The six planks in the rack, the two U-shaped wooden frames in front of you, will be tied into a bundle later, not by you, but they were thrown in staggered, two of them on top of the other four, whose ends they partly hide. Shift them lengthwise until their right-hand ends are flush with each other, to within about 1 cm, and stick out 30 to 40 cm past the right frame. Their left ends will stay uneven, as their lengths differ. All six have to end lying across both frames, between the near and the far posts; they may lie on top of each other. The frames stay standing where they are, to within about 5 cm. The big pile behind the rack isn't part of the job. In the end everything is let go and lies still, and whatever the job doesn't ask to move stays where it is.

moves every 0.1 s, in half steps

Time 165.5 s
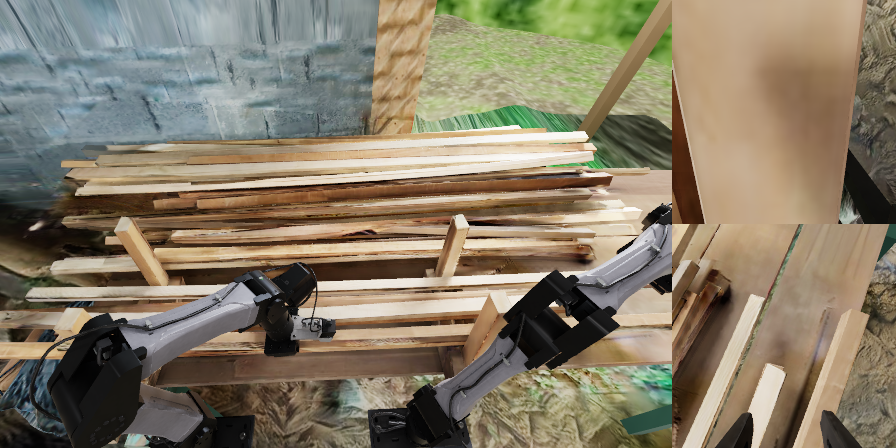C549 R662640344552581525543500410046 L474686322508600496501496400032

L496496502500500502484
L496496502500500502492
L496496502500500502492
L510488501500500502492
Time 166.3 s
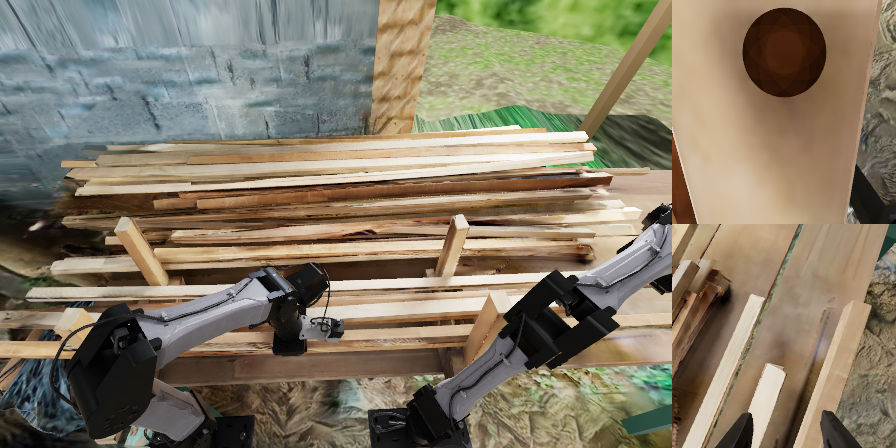C549 R662640344552581525543500410046 L478685322504600493501493400032

L554474505506498494490
L557476507506498494490
L559478508505498492490
L561478508505498492490
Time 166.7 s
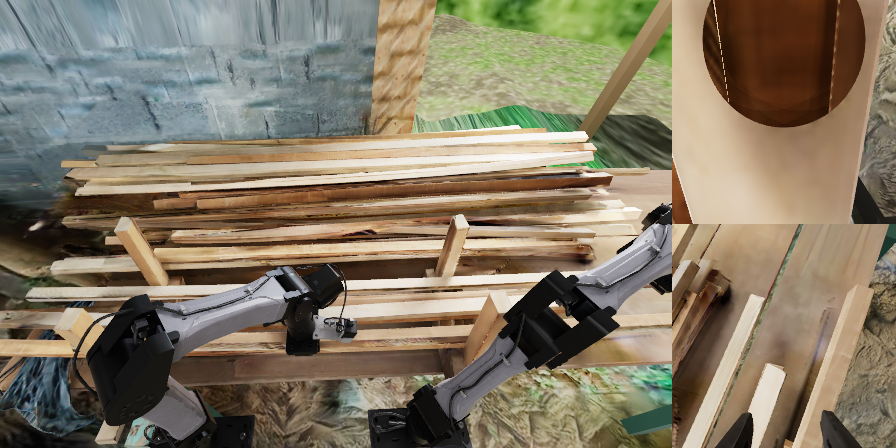C549 R662640344552581525543500410046 L485685322502600493500493400032

L563476508505498492490
L565476508505498490490
L565476508505498490490
L563476508505496490490
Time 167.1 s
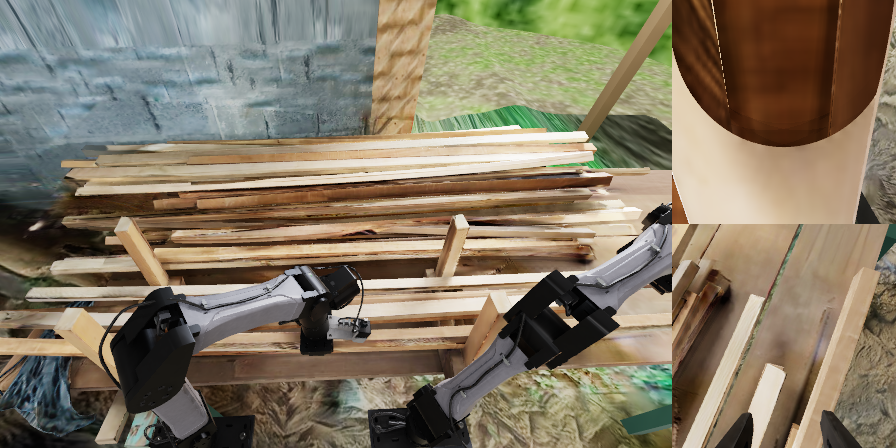C549 R662640344552581525543500410046 L492686322501600493500493400032

L565474508505496490490
L565474508505496488490
L565474508505496488490
L566472506505496488490
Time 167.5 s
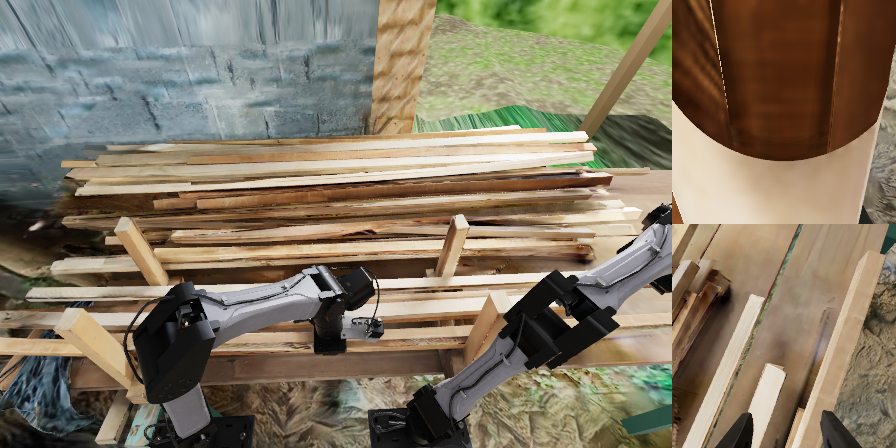C549 R662640344552581525543500410046 L499686322501600493500493400032

L569472508505496488490
L570472506505498488490
L569472508505498488490
L555470507505498486490
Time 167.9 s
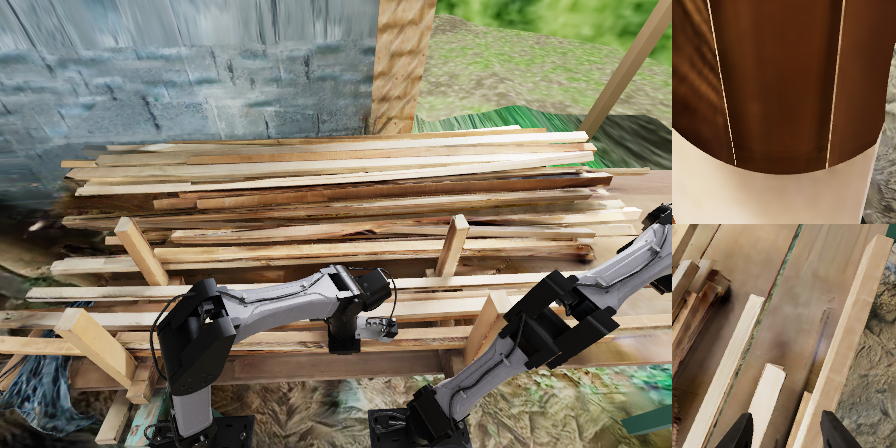C549 R662640344552581525543500410046 L506686322500600493500493400032

L551472507505496486490
L548472505505496486490
L555472507505496486490
L550472505505498486490
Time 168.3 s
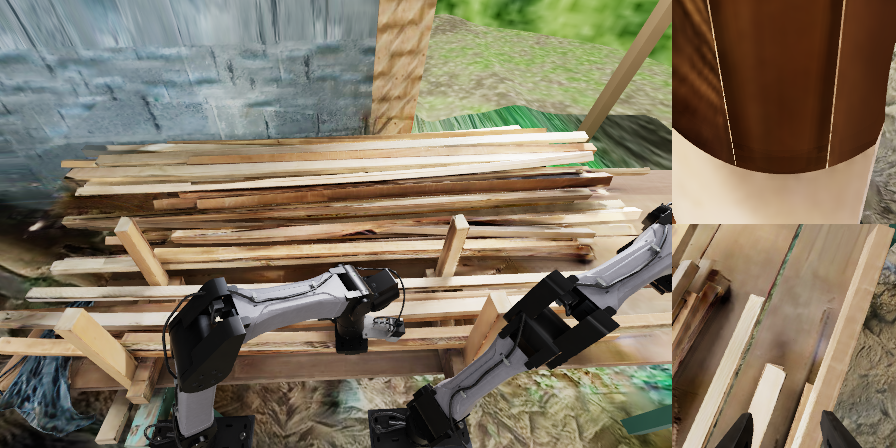C549 R662640344552581525543500410046 L509686323500600493501493400032

L540472506505498486490
L532472504505498486490
L524474505505498486490
L518478505505498486490
L512480505505498486490
L508484503505498486490
L504486504505498486490
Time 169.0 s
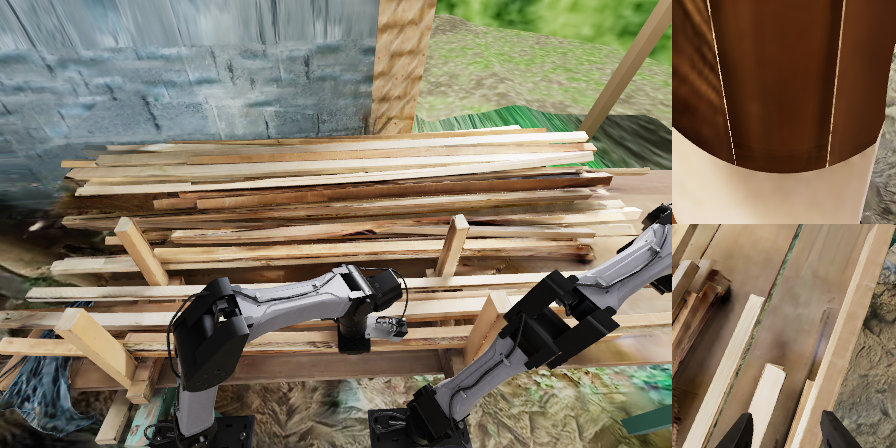C549 R662640344552581525543500410046 L510686323500600494501494400032

L504486502505498486490
L506486502505500486490
L506486502503500488490
L506486502503500488490
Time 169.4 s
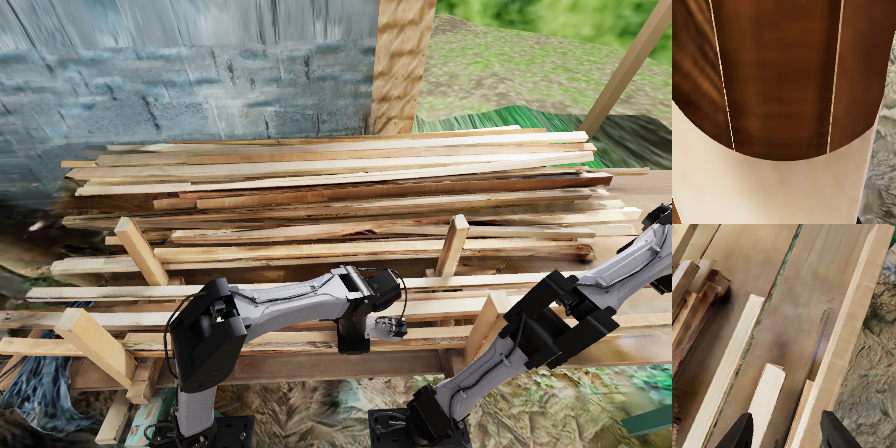C549 R662640344552581525543500410046 L510686323501600494501494400032

L506486502503498488490
L506486502503498488490
L506486502503498488490
L506486502503500488490
L506486502503500488490
L506486502503500490490
L506486502503498490490
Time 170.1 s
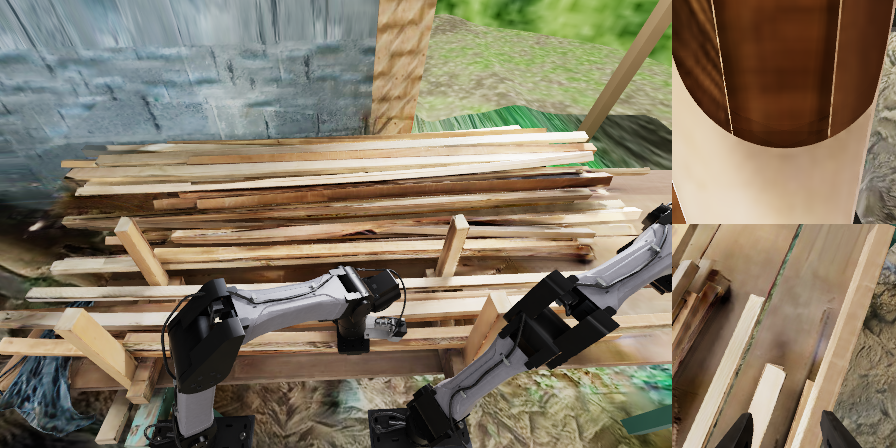C549 R662640344552581525543500410046 L510686323502600495501495400032

L506486500502498492490
L506486500502500492490
L512486501502500492490
L520486501503500492490
L524486501501500490490
L522486503503498490490
L522486505502498492490
L516486503503498492490
L510486503503498490490
L506486504503498490490
L506486504502498492490
L506486502502498492490
L506486500502500492490
L508486502503500492490
L508486502502500492490
L508486502502500492490
L508486502502500492490
L508486502502498492490
L508486502503498492490
L508486502502500492490
L506486502502500492490
L506486500502500492490
L508486502502500492490
L516482501502498492490
L524480501502498492490
L528478502503500492490
L528478504503498492490
L528478504503498490490
L524480505502498492490
L518482505503498490490
L512484505503498490490
L508486503503498492490
L506486504502498492490
L506486502502500492490
L508486502502500492490
L508486502502500492490
L508486502502500492490
L508486502502500492490
L508486502502500492490
L508486502502500492490
L506488500502498492490
L506488500502500492490
L506488500502500494490
L508488500502500494490
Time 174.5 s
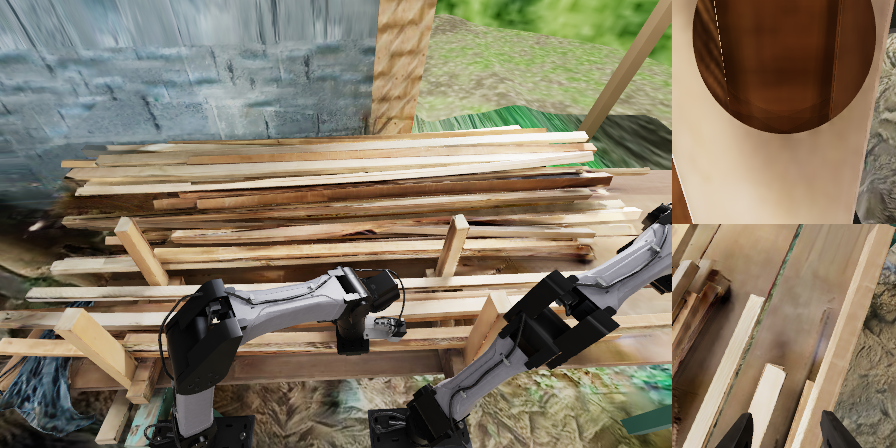C549 R662640344552581525543500410046 L510686323503600495501495400032

L508488500
L506488500502500494514
L508488500502500494512
L506488500500500494509
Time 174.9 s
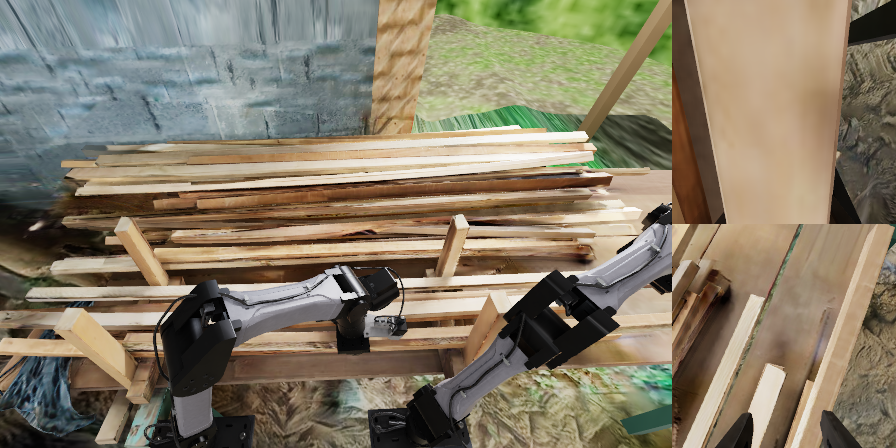C549 R662640344552581525543500410046 L511684323506600497501497400043

L502502498
L500512498
L500512498
L498492498500498498500
L494472498504498494500
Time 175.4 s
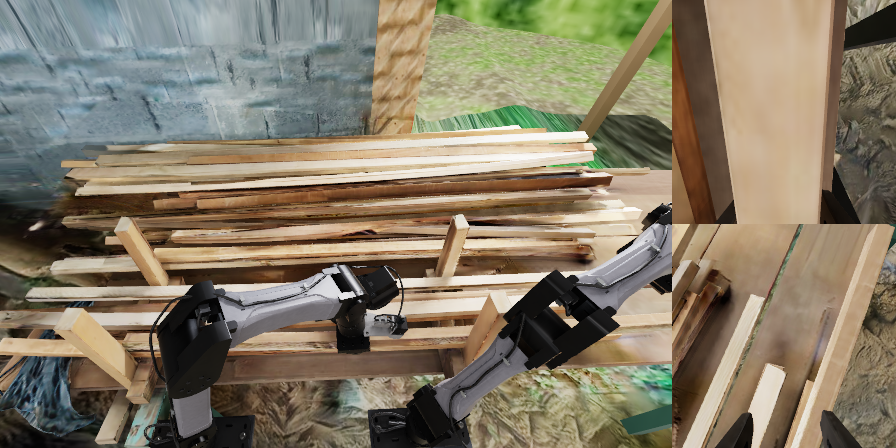C549 R662640344552581525543500410045 L511682323508600497501497400043

L494474498504498494500
L492488498
L492512497
L490526497495498508500
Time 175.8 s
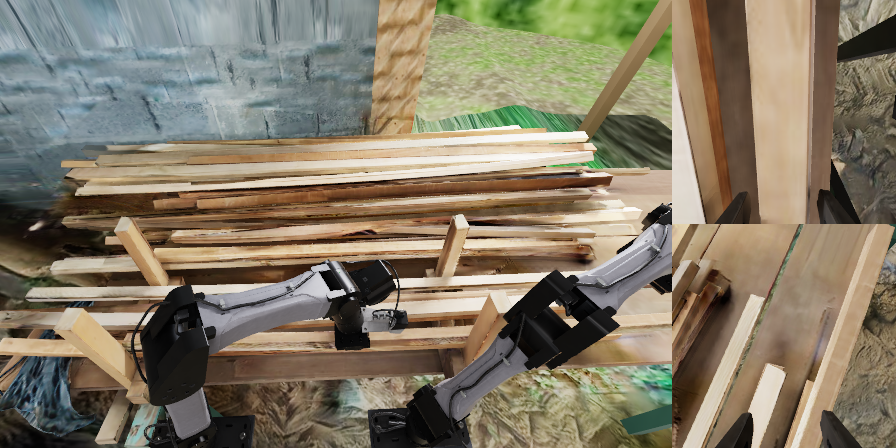C549 R662640344552581525543500410045 L511676323513599500501500400043

L492524497495498508500
L492524498494498506500
L492524498494498506500
L492524497494498506500
L494524496495500508500
L494524494494500506500
L494524494494500506500
L494524496494500506500
L494524496494500506500
L494528494494500506492
L494532494494498506492
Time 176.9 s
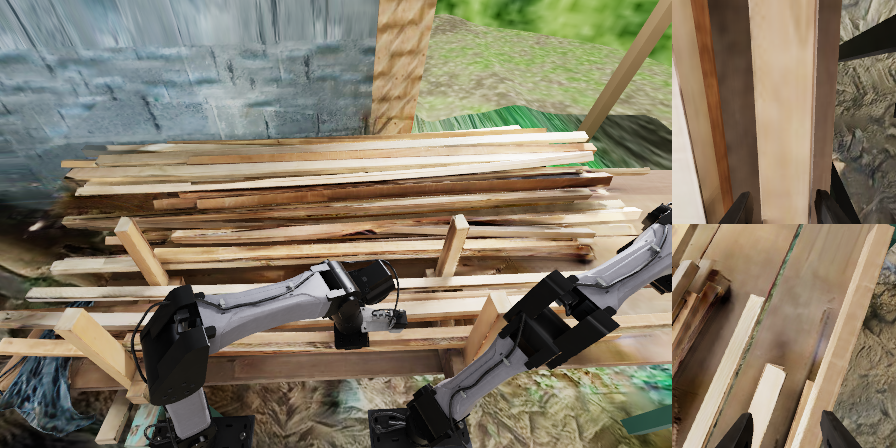C549 R662640344552581525543500410045 L511677323513599500501500400038

L478524495494498506484
L464512496496500506484
L440506498496500506484
L418504499498498506484
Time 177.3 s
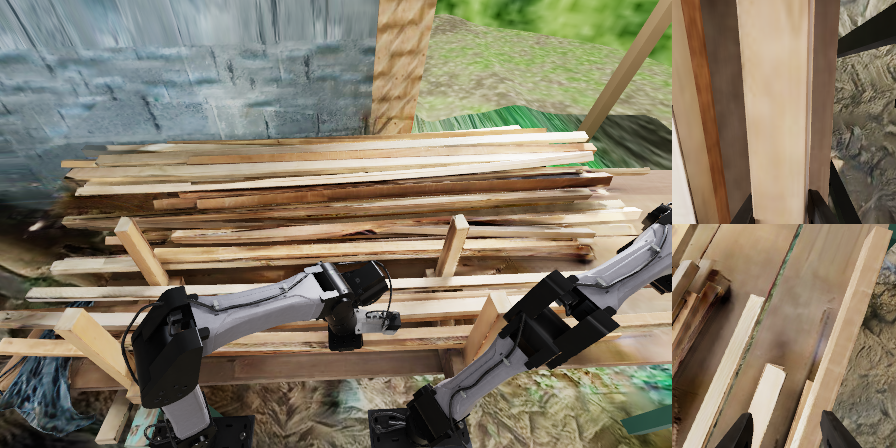C549 R662640344552581525543500410045 L506677323513599499501499400030

L402504498498500506492
L400504496498500504492
L428506496496500504492
L430506494
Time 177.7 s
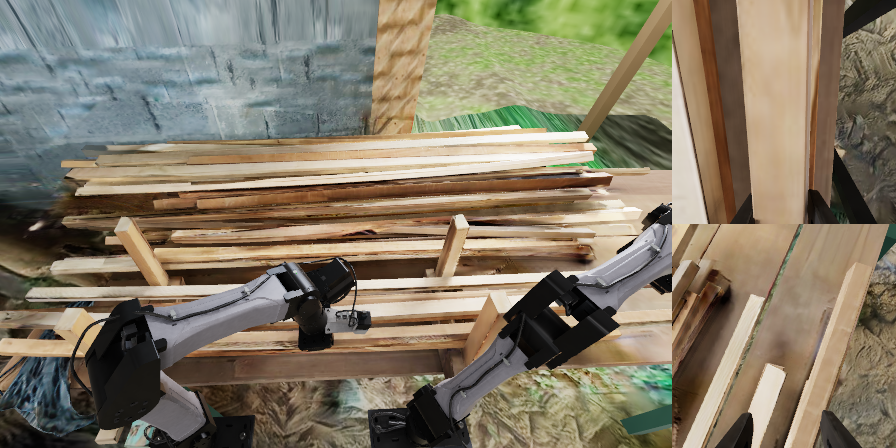C549 R662640344552581525543500410045 L492677323512599500501500400030

L428506494
L437508492
L431506492
L427506490
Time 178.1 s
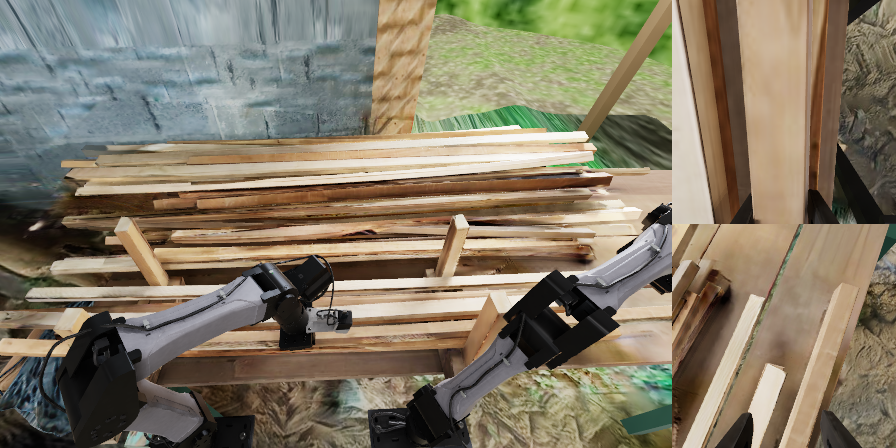C549 R662640344552581525543500410045 L482677323513599500502500400030

L437506490
L429506488494502504490
L425506487494502504490
L437508486494502504490
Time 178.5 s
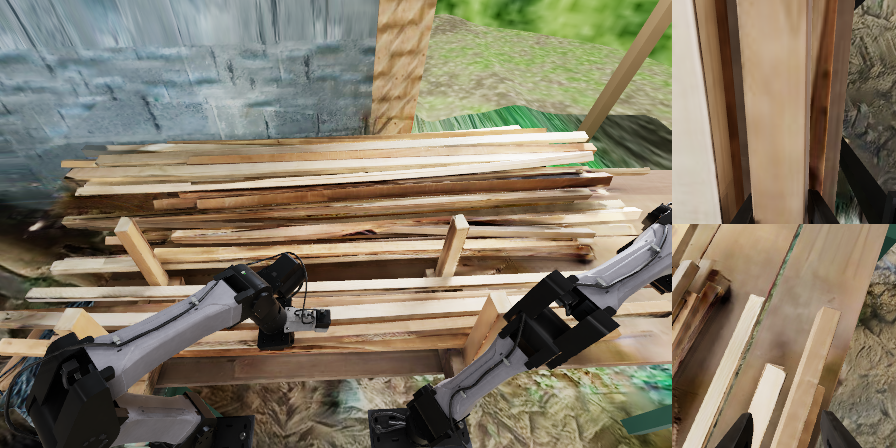C549 R662640344552581525543500410045 L471676324513599502503502400030

L429506484492504504490
L425508483490504505490
L437508482490504503490
L433508480490506505490
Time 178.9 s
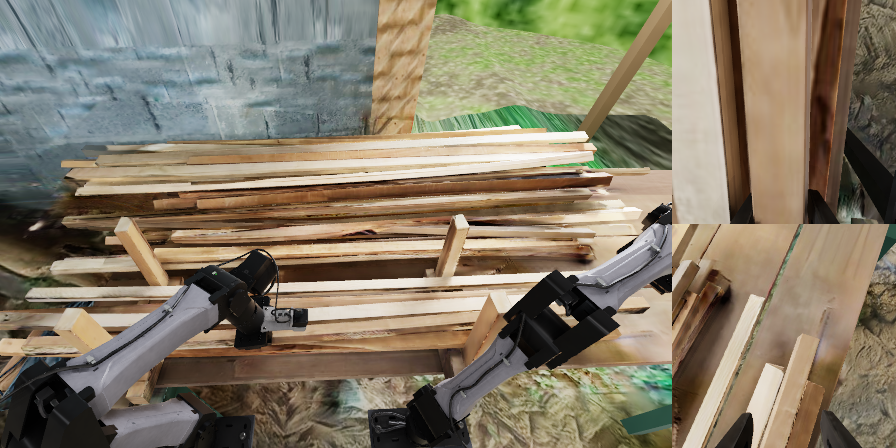C549 R662640344552581525543500410045 L461676324512599503504502400030

L435508478490506503490
L439510480490506503490
L445510479490506503490
L455510481490506503490
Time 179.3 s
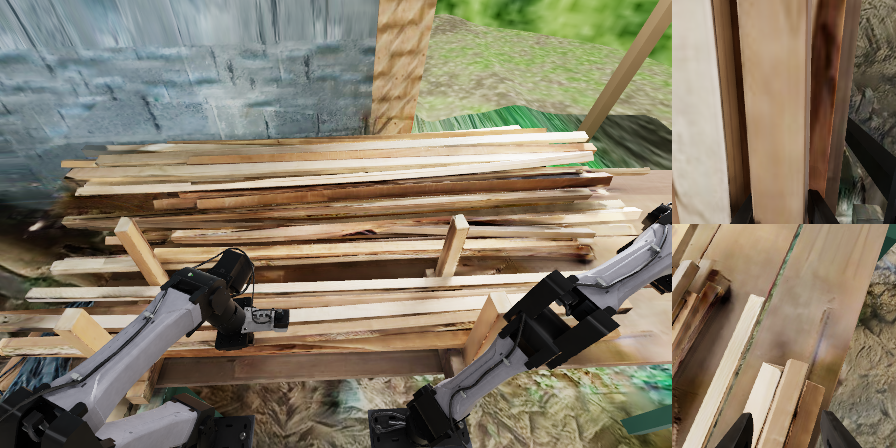C549 R662640344552581525543500410045 L451676324512599503504503400030

L461510480488506503490
L465510480488506503490
L471510480488506503490
L475510480490506503490
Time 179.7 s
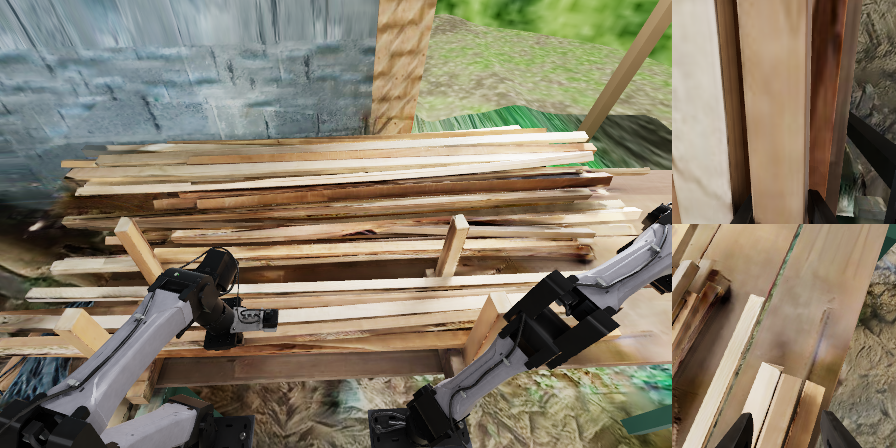C549 R662640344552581525543500410045 L446676324512599503504502400030

L481510479490506503490
L487510481488506503490
L493510480488506503490
L501512482488506503490
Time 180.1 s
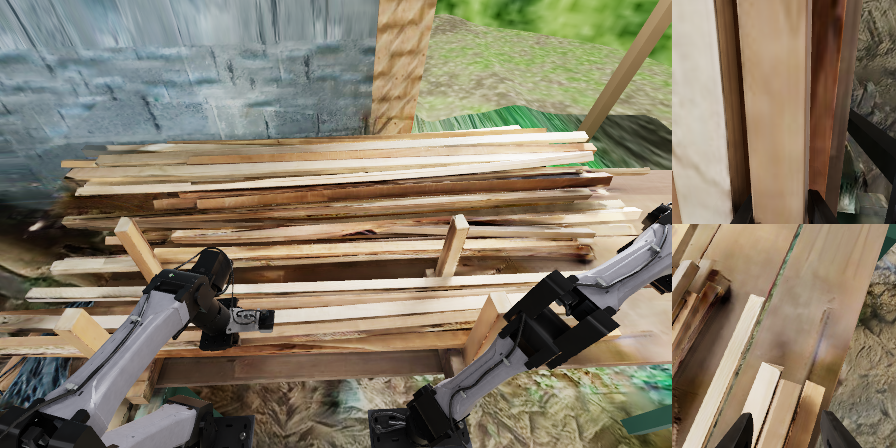C549 R662640344552581525543500410045 L445676324512599503504503400030

L507514482488506501490
L511516481488506503490
L509516481488504503490
L507516482488504503490
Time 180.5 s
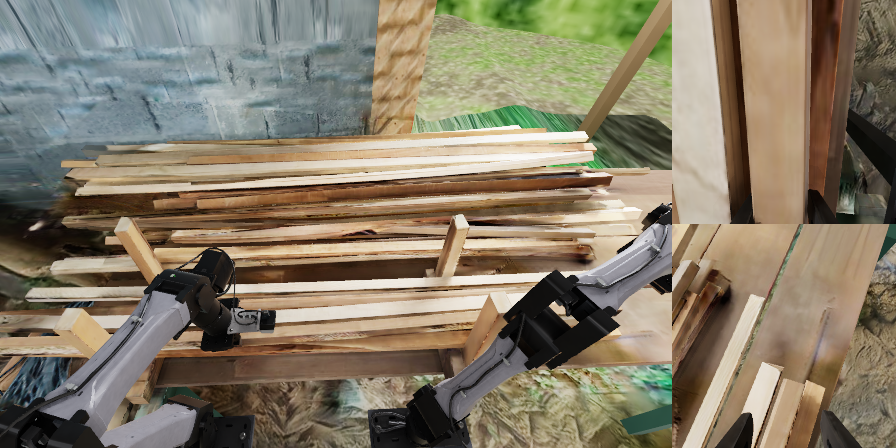C549 R662640344552581525543500410045 L445676323512599503504503400030

L503516484488504503490
L503516484488504503490
L503516484488504503490
L503516484488504503490
L503514484488504503490
L503514484488504503490
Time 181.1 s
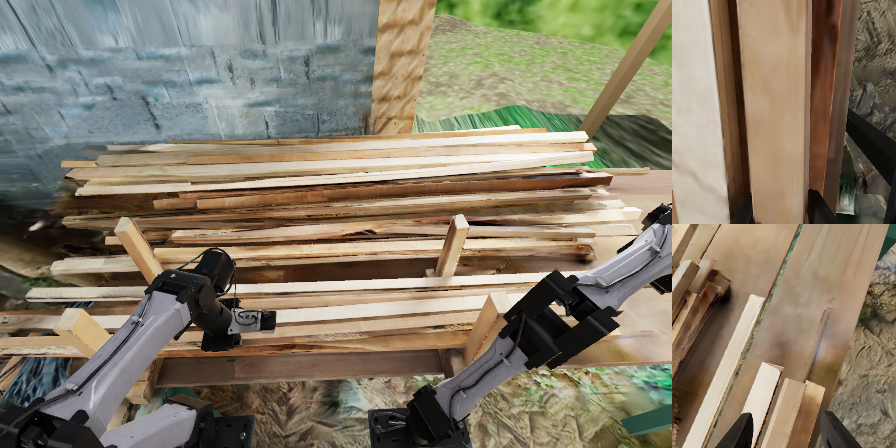C549 R662640344552581525543500410045 L446676323512599503503503400030

L501514486488504503490
L501514486488504503490
L501514486488504503490
L501514486488504503490
L501514486488504503490
L503512484488506503490
L507508484490510503490
L509504483490512503490
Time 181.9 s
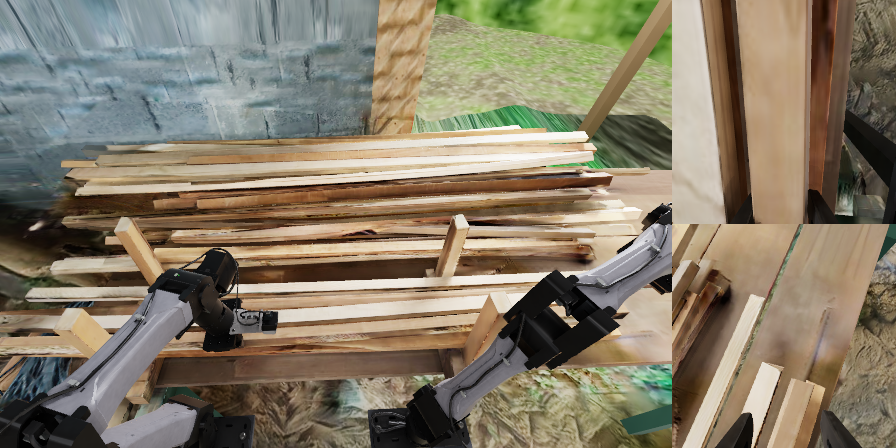C549 R662640344552581525543500410045 L447676323513599502502501400030

L509502483492514502490
L509502483492514502490
L509502485492514502490
L505502486492512502490
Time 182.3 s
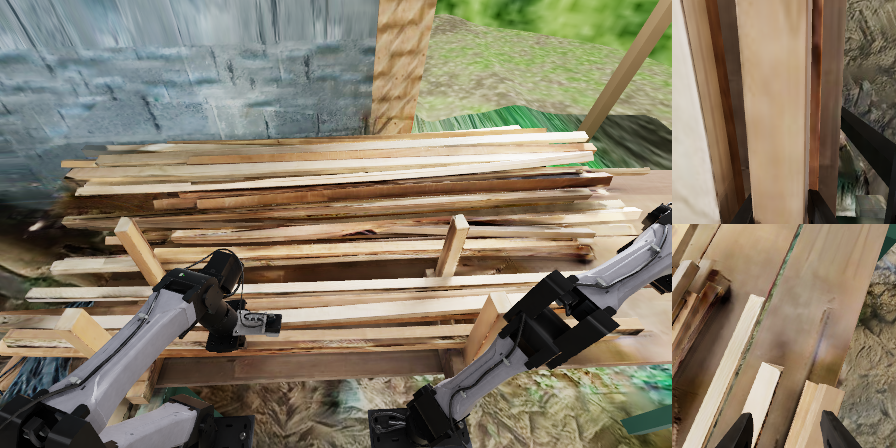C549 R662640344552581525543500410045 L448677322512599501498501400030

L501502488492508502490
L497506490494506502490
L496510492494504502490
L496512492494504502490
L495512490494504502490
L495510490494504502490
L496512492494504502490
L495512490494504502490
L495512490494504502490
L496510492494504502490
L495510490494504502490
L496510492494504502490
L496510492494504502490
L495510490494504502490
L495510490494504502490
L495512490494504502490
L496510492494504502490
L495512490494504502514
L495512490494504502512
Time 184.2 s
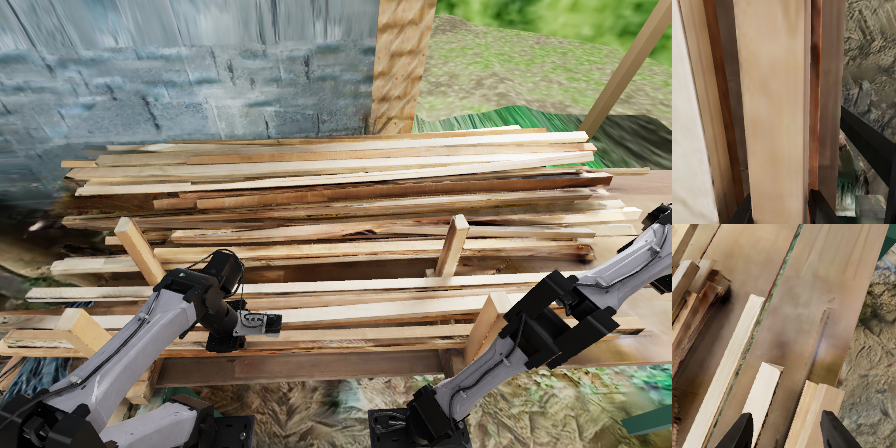C549 R662640344552581525543500410045 L448677322512599500498500400037

L496510492494504502509
L496506496
L496506496
L496504496
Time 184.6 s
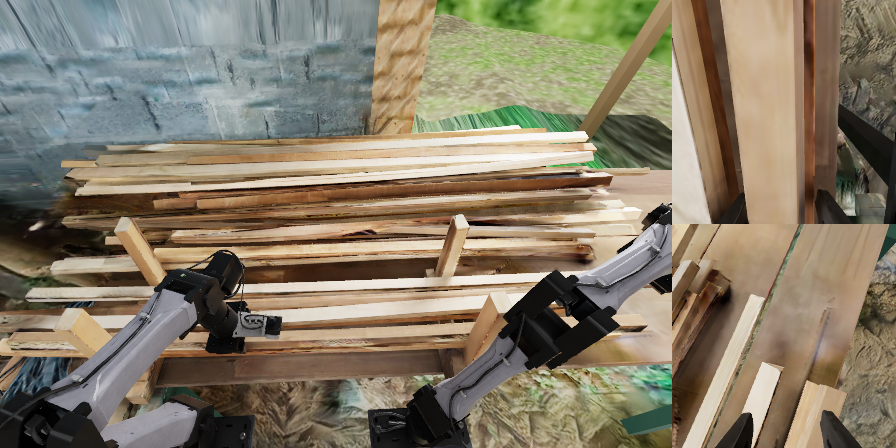C549 R662640344552581525543500410045 L448677322512599499497500400041

L498480498510500497500
L498456500526500492500
L496436504539500490500
L495426508547500487500
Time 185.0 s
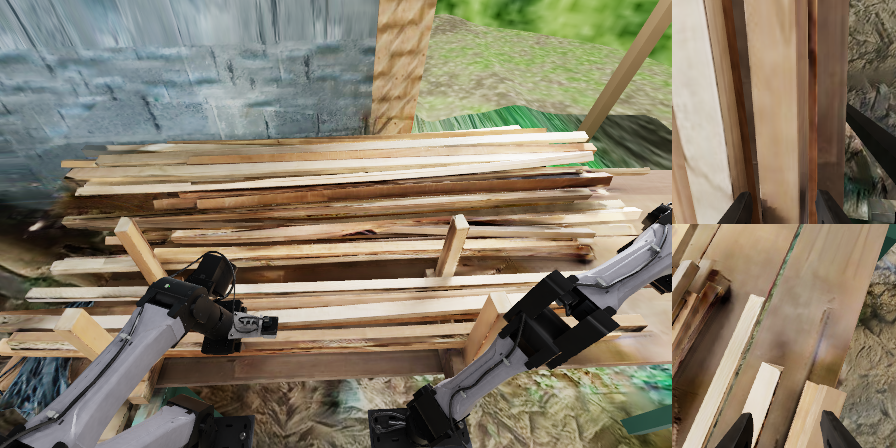C549 R662640344552581525543500410045 L448671322516598514497514401041

L474446530534502498500
L457464553523506509500
L454474563515506515500
L448478569513510517500
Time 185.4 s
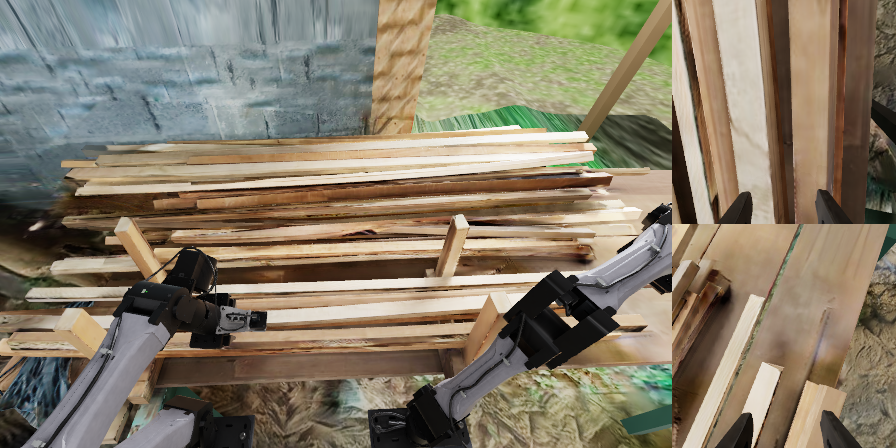C549 R662640344552581525543500410045 L443667326515596522495523403041

L440480574513512521500
L429480581515512523500
L423480581518514525500
L417482579518514525500
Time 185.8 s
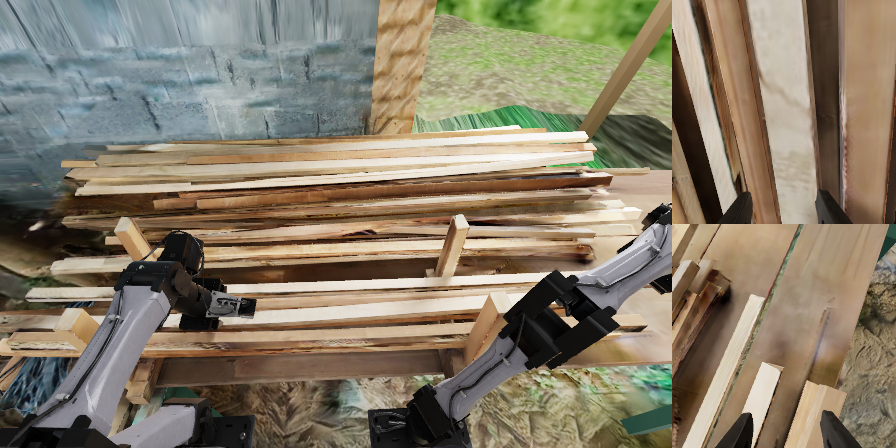C549 R662640344552581525543500410045 L434667335508597522490523403041

L414484575518514525500
L416482565513504521500
L421482555511496517500
L429482544509490513500
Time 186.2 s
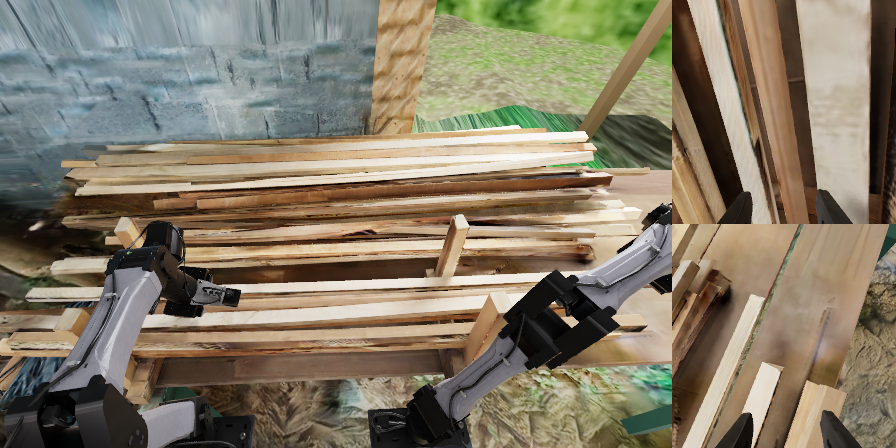C549 R662640344552581525543500410045 L424667342502597524488524404041

L436484538509490511500
L444486534507490510500
L454486529507492510500
L460490527504490506500
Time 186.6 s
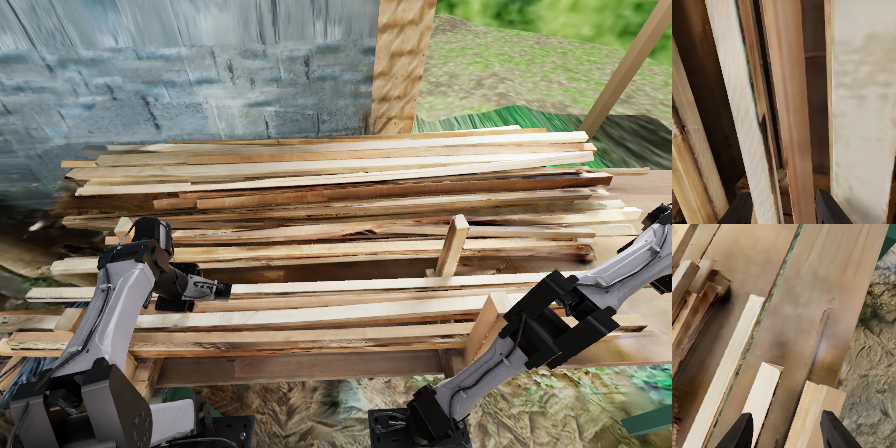C549 R662640344552581525543500410045 L418667344500597524491524403041

L465494524502490504500
L465498522498488502500
L467500520498488500500
L469500520498486498500
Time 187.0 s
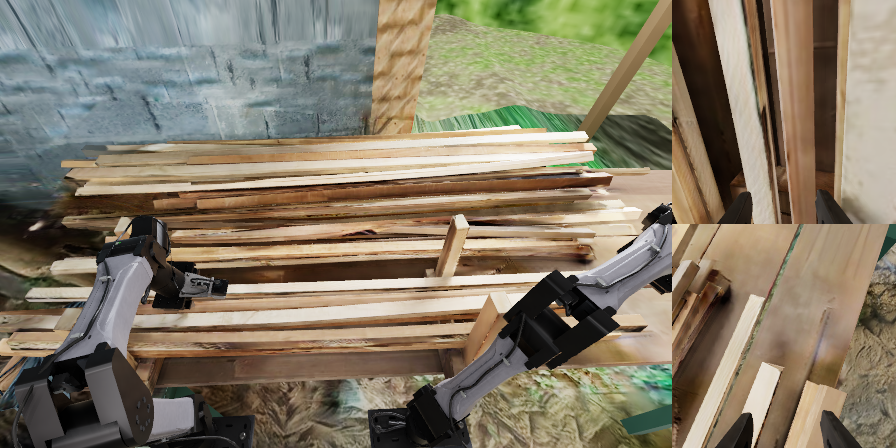C549 R662640344552581525543500410045 L415669346500598521495521402041

L473498518500486498500
L479494517502490500500
L483490515504492500500
L485488515504492500500
